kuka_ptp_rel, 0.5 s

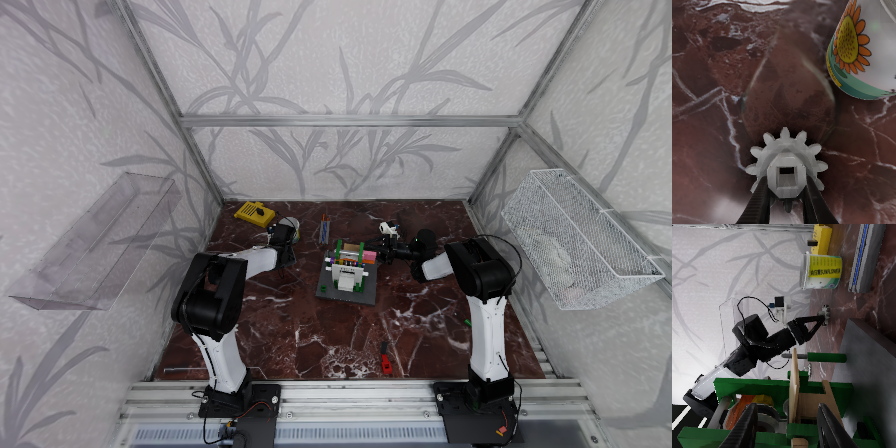R joints 12 132 59 75 -70 90, 416 -55 114, 14 99 1, 4 1 -100, 43. L joints -12 110 61 -15 -17 -29, 423 263 23, 48 20 -85, 36 -93 -2, 23. Camera -51 61 800, 64 -1 -77, -1 -100 0

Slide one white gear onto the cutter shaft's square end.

R: GRIP(43.7)
L: PTP_REL {A1 -0.05, A2 -1.76, A3 1.63, A4 -3.68, A5 -0.21, A6 0.15}
L: GRIP(12.3)
